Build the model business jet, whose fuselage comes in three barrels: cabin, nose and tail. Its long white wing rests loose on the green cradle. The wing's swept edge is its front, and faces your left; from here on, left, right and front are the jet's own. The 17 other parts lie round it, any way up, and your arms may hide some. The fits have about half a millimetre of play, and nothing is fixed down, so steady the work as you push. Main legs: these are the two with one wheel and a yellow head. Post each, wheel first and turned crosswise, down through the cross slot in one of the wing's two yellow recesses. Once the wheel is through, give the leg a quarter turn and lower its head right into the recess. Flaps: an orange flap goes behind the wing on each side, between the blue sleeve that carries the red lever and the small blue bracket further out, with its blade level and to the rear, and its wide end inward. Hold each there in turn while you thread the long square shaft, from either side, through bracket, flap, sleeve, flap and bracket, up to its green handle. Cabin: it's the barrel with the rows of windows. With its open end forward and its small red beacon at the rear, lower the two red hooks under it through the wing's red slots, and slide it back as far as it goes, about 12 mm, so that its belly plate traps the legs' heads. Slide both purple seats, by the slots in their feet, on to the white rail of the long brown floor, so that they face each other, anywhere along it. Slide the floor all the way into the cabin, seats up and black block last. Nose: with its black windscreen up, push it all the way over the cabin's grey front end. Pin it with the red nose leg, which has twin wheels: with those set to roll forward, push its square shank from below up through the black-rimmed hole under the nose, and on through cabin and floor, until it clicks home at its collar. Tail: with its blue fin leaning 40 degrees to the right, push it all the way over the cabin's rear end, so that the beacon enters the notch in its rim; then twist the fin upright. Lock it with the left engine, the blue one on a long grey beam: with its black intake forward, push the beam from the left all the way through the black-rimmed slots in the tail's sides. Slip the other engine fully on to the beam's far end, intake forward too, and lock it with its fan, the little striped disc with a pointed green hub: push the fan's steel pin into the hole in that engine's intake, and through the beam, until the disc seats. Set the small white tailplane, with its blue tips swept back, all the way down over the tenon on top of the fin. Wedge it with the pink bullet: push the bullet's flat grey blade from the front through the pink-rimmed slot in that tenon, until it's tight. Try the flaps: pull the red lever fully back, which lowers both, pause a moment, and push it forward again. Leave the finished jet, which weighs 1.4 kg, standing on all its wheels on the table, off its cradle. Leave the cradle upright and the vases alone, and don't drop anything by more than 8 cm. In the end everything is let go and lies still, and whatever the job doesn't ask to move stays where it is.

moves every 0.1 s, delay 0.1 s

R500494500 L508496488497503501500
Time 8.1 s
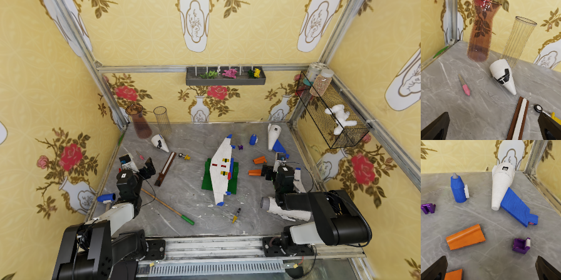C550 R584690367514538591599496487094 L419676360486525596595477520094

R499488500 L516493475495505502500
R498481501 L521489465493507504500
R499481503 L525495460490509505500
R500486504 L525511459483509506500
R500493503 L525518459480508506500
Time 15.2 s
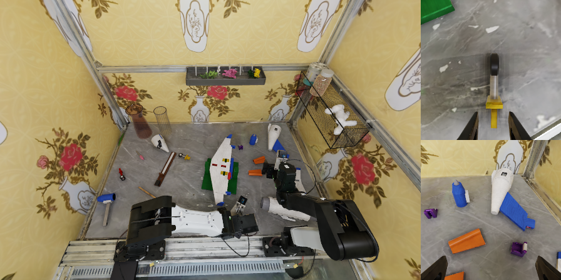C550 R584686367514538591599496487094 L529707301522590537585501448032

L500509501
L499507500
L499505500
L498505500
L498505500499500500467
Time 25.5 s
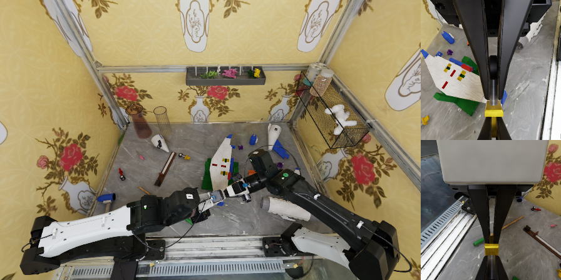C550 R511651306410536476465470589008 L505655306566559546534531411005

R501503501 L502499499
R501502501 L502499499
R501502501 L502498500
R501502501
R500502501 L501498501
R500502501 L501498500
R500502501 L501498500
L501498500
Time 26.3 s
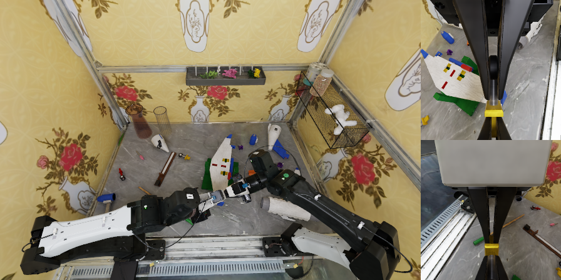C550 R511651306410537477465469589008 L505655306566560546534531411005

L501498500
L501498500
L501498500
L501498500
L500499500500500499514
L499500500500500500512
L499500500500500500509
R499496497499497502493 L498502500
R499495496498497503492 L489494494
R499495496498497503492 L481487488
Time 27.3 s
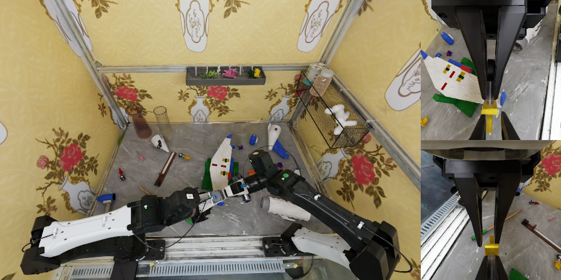C550 R511653308410540481467470589008 L505655306567559545534530411016

R514490497503502506493 L473481486499499501500
R528484498507508509492 L467481485497498503500
R528483498508508509493 L471491491497496506500
R529477498512509511492 L474500497491492507500
R530478501512510511492 L476506502485489507500
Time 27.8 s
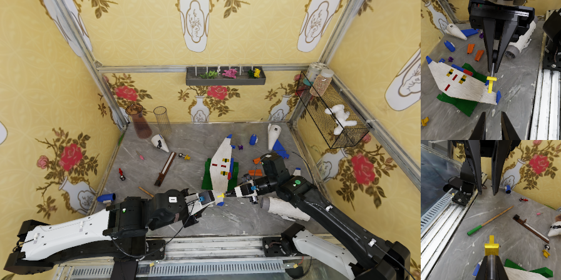C550 R519650308406534492478462590008 L500644300572554543535525410016

R533480505513514512492 L477506505479487505500
R531474506515514513492 L478504504476486503500
R524472507515513514492 L481506502474487503500
R520470511515513514493 L483506499473488502500
R515469515515513515493 L485506499473488502515
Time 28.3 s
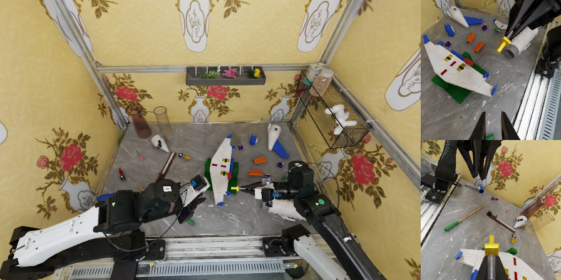C550 R532644312404520519505446584008 L496639302570560540550500413016

R512465517516513515492 L485505499473488501515
R506461519518513516493 L488505499472489502509
R503457521519515517493 L489505499472489501500
R500455525520517518492 L491504499471489501500
R499452526521518519492 L492505498471489501500
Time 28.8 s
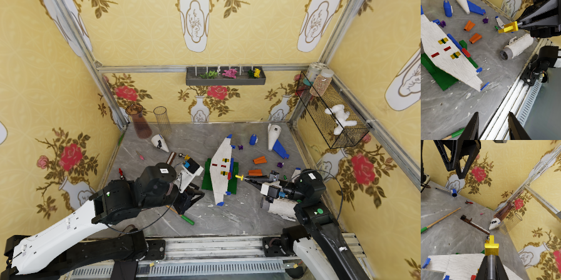C550 R533637319406501534526437573008 L495636305570565531561471426031

R501458520517515515492 L493504499471489501500
R505467515512512512492 L494502499471490500500
R507474508508508508493 L495501500471490499500
R506481504506505506493 L497502500471489499500
R504485502504504505492 L499502499470490499500
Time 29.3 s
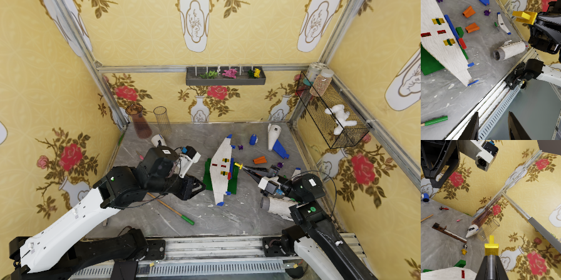C550 R532630324410488542539432562008 L496633309572566522566446448031

R504487502504504504492 L501501500470490499500
R503490502503503503493 L503500502470489499500
R502493500502501502492 L504500502470489499500
R501496499 L505500503470489499500
R500498499 L505500504469488499500
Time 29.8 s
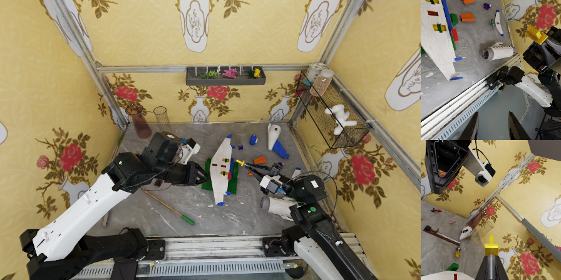C550 R533627325412483545543432559008 L500629314576564512565428476031

L507500505469488499500
L509499505469488499500
L510499507469488499500
L512498508469488498500
L513499510469488498500
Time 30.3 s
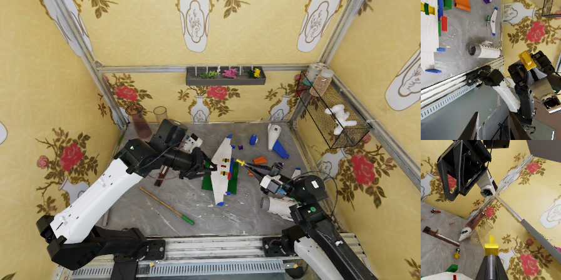C550 R533627325412483545543432559008 L506625319580560504560420509031

L515498511469488498500
L516496512471489497500
L515496511474489498500
L512498509478491499500
L507500505484494500500
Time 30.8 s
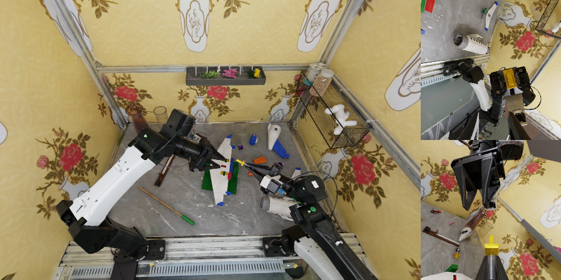C550 R533627325412483545543432559008 L513622325584554498551423539031

L505502504486495501500
L504503504487495501500
L505504505487495501500
L505505506488496502500
L505505506488496502500
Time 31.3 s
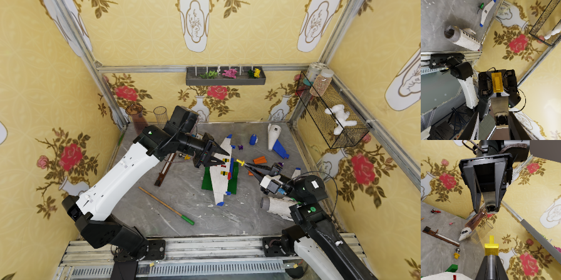C550 R533627325412483545543432559008 L516620327586551497545426550031

L505504506488496502500
L503505504489496502500
L501506502491498502500
L499507501493499503500
L498508500494499503500
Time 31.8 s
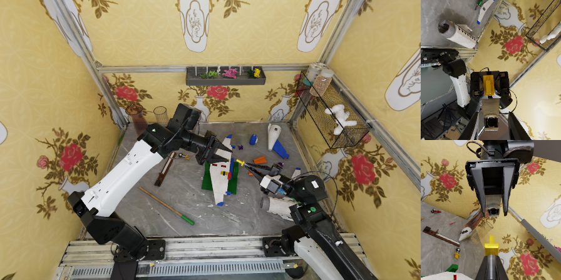C550 R533627325412483545543432559008 L519619329587549497542429556031

L498509501495499504500
L497509501495499504500
L497510500495500504500
L497510500495500504500
L497508498496500504500
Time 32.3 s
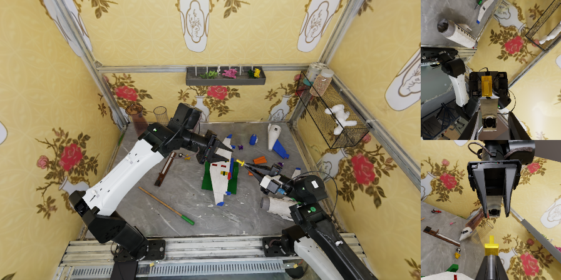C550 R533627325412483545543432559008 L519620330587549496542431558031

L497505497497500503500
L498502498
hold
hold
hold
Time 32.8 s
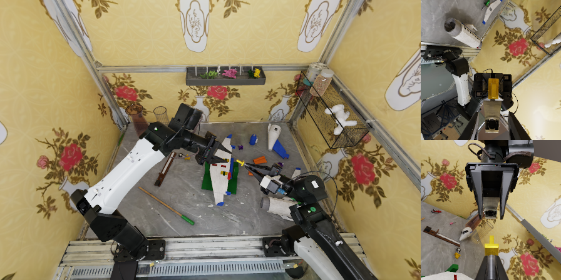C550 R533627325412483545543432559008 L518621329585552494544434561031

hold
L508504500
L515509499502500499500
L520512499
L520514501
L517511502
L514510505
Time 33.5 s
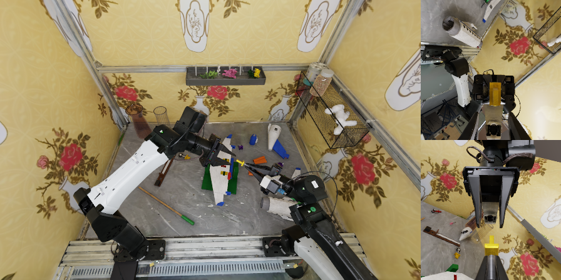C550 R533627325412483545543432559008 L522623328586551494544433559031

L513510504
L513511503
L513511503
L512512502
L511511503
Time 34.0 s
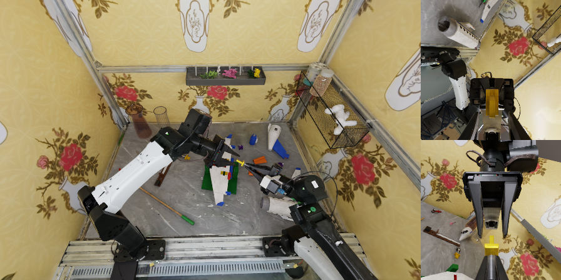C550 R533627325412483545543432559008 L526625329586550494544432559031

L509510502
L507508503
L505508502
L504508502
L504508502501499501468
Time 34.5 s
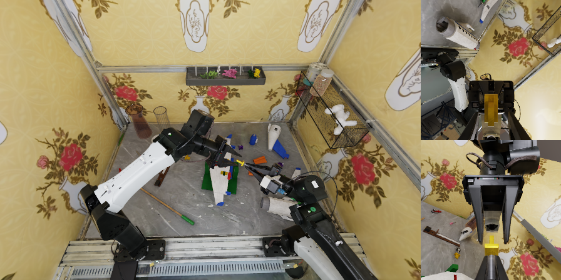C550 R533627325412483545543432559008 L527626329586550495543432559031

L504507501501499501468
L503505501501499501487
L503504501501499501495
L503503501501499500495
R500498499 L503503500501499500495
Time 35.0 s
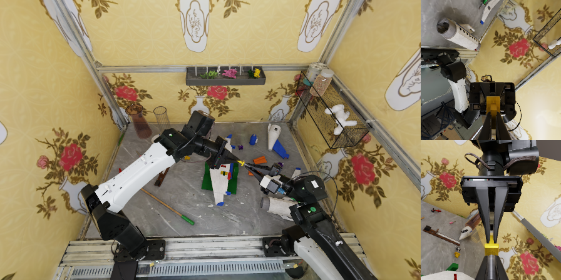C550 R534628325412484545543432559008 L527627329586551495543432560005

R499498498 L503502500
R499496498 L502500500
R499495497 L502499499
R499495497 L502499499
R499495497 L502499499
R499495497 L502499499
R499495497 L502499499
R499495497 L502499499
R499495498 L502499499
R499495498 L502499499
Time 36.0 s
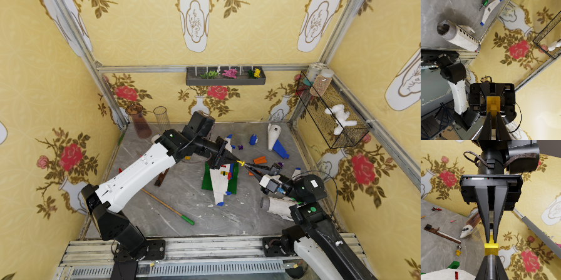C550 R534628325413485546543433560008 L527627329586551496543432560005

R500495498 L502499499
R500495498 L502499499
R500496498 L502499499
R500497499501500500514 L502499499
R501500501500501500512 L502499499
R501500501500501500510 L502500499
R502508506496502499500 L498498500
R513516502493503498500 L496497502
R524520497492503497500 L496498501
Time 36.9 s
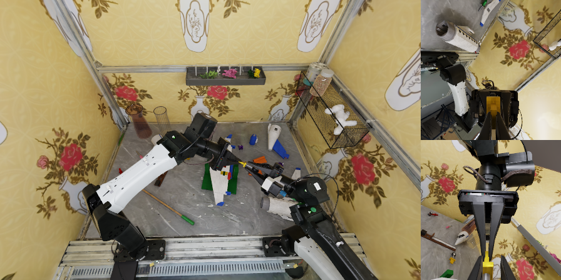C550 R533624322412479542543429556019 L529628329586551497543431559005

R530524494491503497500 L483499494503502504495
R529530496489502497500 L468502488506504509495
R520536498484498497500 L461501485508504511495
R511536503483497498500 L453495481512505512495
R504529504484497499500 L450491477515506512495
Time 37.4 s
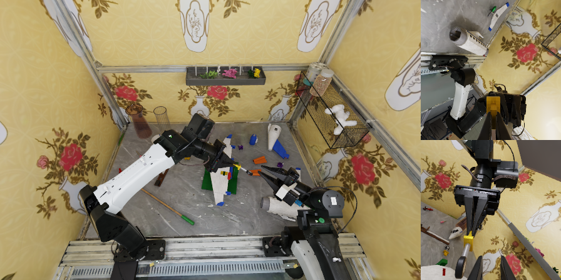C550 R544624318413479545544425550020 L522631326581559496551434555005

R501525506486498500500 L454492479514506511495
R503524510486501500500 L455495481516507513495
R504523512486502501500 L456500483517507515495
R504523513486503501500 L457504487519508518495
R504522512486503501500 L458505489520508519495
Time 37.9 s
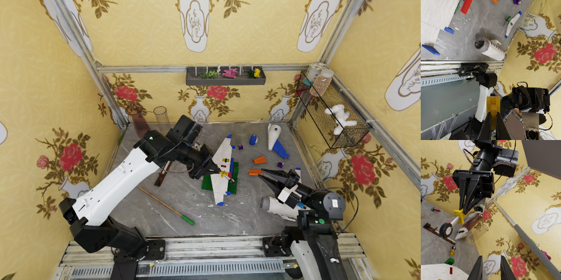C550 R543625317411481542541426553020 L508631320569572501566436540005

R504518511488503501500 L464507494520509519495
R503512508492502501500 L468509497520509520495
R502508506495501501500 L475512501520509520495
R501504504497501500500 L480512505521509520495
R501501502 L487515512521509520495
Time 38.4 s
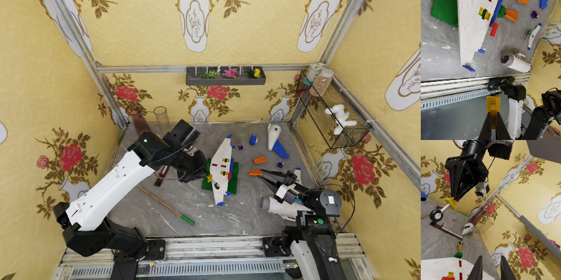C550 R544630319412484545542432559020 L499637320552585511582447521005

L492519517521509520495
R500498501 L500525524520508521495
R500496500 L508529530520508522495
R500496500 L515529535520507520495
R500496500 L518526537520507519495
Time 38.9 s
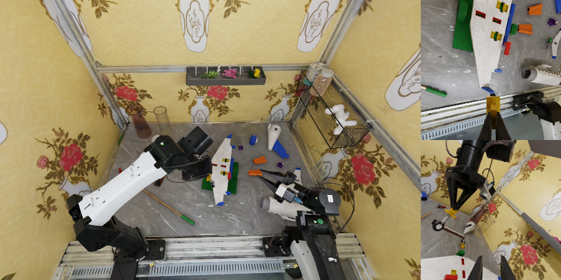C550 R544631319412485546543433561020 L501647327532592524594467502005

R500496500 L514518532517506514495
R500497499 L516514531516505512495
R500496499 L519511532516505511495
R500496499 L524511534516505511495
R500497499 L527512535515505511495
